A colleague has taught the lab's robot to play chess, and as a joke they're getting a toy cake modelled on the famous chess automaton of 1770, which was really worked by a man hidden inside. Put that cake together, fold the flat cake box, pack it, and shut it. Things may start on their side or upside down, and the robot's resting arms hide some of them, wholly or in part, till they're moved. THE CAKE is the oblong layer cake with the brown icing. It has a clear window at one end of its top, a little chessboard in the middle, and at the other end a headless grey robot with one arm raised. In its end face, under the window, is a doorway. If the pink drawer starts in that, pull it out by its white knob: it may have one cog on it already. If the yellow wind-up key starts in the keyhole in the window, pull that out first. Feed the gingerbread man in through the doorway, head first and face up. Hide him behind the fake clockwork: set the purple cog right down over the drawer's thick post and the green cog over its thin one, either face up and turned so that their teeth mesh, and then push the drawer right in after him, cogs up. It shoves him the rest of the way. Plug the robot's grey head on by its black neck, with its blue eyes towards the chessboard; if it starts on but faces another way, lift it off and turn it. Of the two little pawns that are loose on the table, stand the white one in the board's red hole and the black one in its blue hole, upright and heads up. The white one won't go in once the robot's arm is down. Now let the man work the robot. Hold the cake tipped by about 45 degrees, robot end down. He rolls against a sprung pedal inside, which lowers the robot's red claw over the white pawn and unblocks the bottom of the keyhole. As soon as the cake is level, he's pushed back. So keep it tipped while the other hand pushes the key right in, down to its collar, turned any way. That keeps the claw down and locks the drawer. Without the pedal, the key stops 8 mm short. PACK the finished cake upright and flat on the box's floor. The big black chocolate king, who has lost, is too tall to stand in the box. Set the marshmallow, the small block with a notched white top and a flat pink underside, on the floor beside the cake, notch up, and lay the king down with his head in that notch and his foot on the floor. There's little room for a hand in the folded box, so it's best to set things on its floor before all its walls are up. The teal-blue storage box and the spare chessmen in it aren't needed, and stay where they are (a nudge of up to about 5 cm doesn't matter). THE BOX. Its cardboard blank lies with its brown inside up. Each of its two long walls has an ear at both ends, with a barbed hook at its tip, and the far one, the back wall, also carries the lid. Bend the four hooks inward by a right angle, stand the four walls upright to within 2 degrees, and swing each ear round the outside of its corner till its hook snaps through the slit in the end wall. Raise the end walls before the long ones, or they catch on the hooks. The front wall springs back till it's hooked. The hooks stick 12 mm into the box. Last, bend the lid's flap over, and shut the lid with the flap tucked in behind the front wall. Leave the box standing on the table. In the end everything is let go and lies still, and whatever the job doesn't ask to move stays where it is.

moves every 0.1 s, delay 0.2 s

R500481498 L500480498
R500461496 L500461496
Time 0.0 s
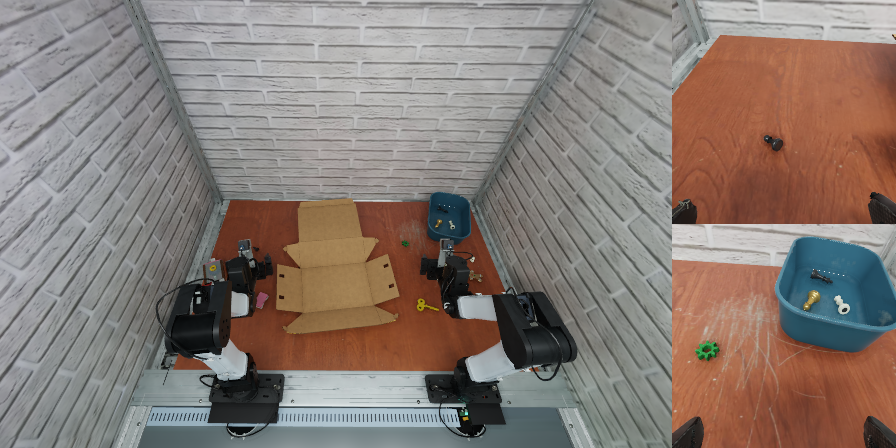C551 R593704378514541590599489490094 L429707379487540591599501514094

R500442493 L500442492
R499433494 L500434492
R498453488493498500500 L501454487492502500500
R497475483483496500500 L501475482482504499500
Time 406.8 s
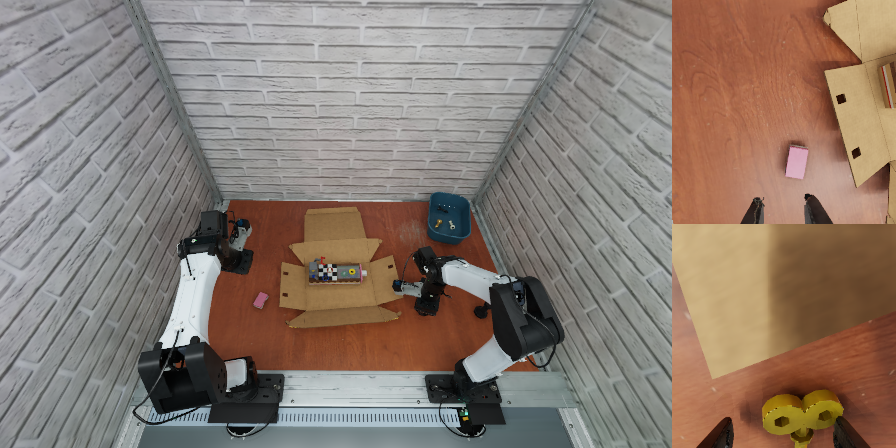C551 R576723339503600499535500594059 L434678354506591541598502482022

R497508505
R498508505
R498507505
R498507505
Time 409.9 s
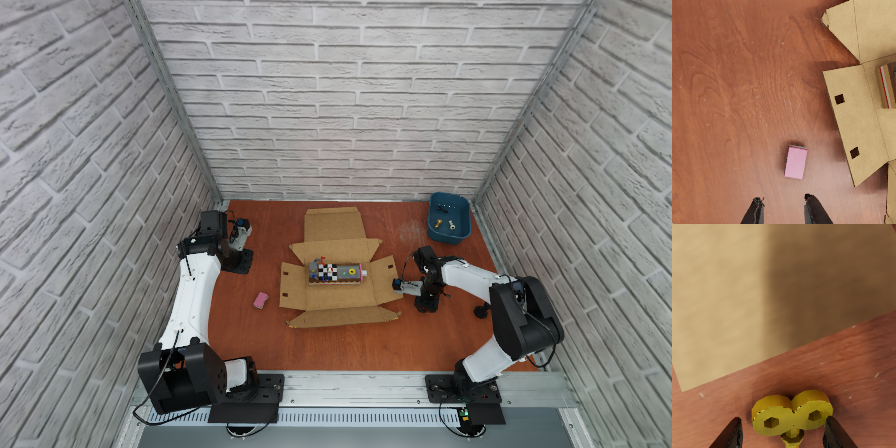C551 R576724341503600502534497594045 L435678354506591542598501482022

R498507497498499502492
R498508498498499502495
R498508498
R498508498
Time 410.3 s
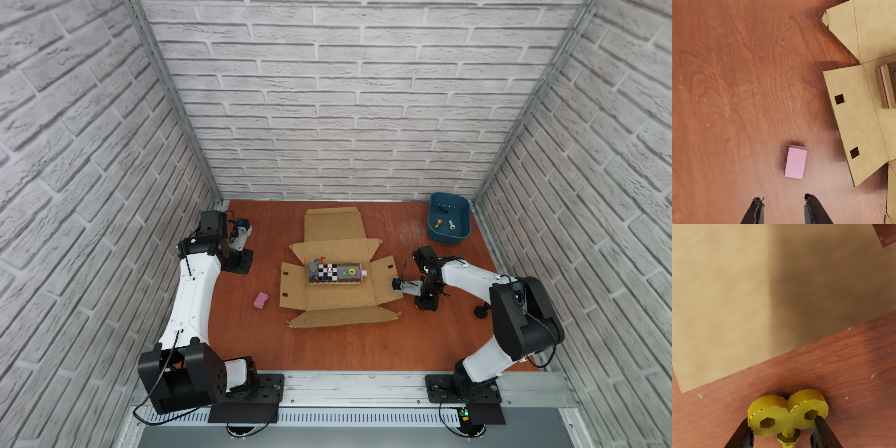C551 R576723341503600503534497594035 L435678354506591542598501482022

R498508498
R499508498498500502506
R498508498
R498508498
R499508498
R498508498
R498508498
R498508498
R498508498
R499508498498500502526
R498508498498500502526
R499508499498500501515
R499507500
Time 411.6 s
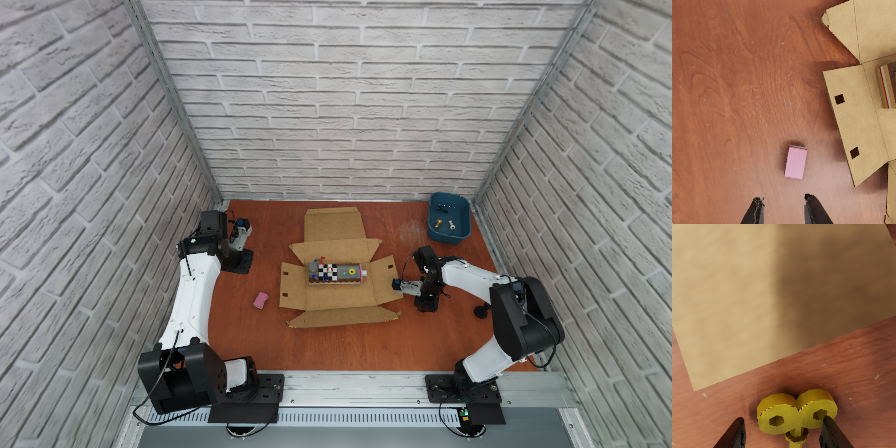C551 R576723340502600502534498594052 L435678354506591542598501482022

R499507500
R499507500
R499507501
R499507501
R499507501
R499507501
R499507501
R499507501
R499507501
R499507501
R499498500
R499490500
R499479500
R499468501
R498471504
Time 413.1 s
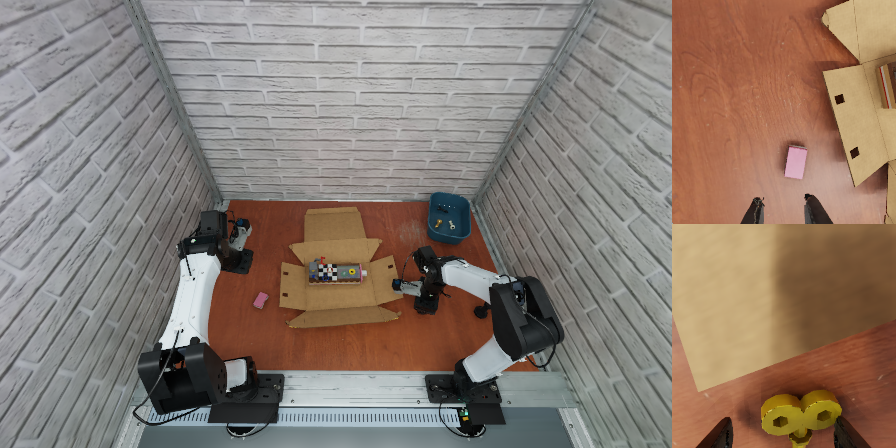C551 R576723340502600500534499594059 L435678354506591542598501482022

R498478504503500502500
R499488502
R499493502
R498493504
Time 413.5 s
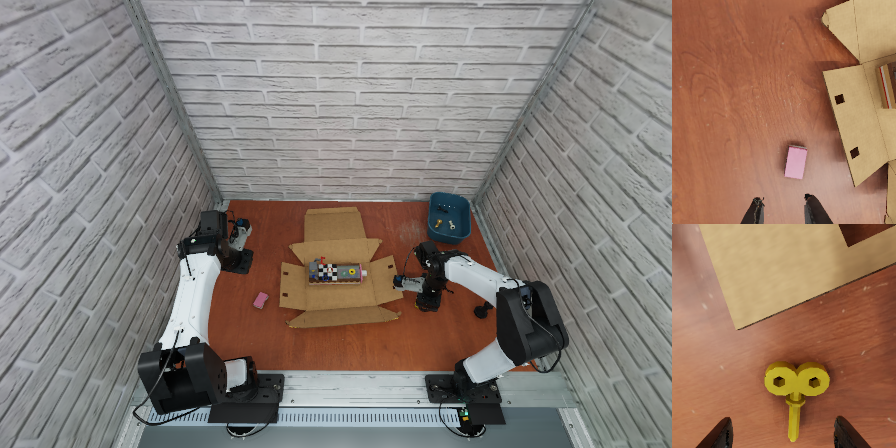C551 R576717340502600500534500594059 L435678354506591542598501482022

R498493505
R498493505
R498493505
R498493505
R498493505
R498493505
R498495505
